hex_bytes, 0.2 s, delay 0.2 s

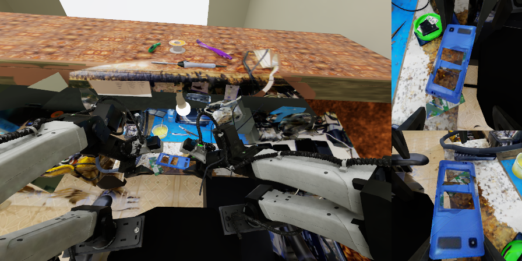R -4 486 260, -80 59 13, 17 1 99, 49. L -126 449 249, 62 77 13, 10 9 -99, 74. Camera 553, 4 75 66, 100 -5 0

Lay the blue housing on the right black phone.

77A7EB6AC80F7237C2A426AF7BB65B96F7B55E6344
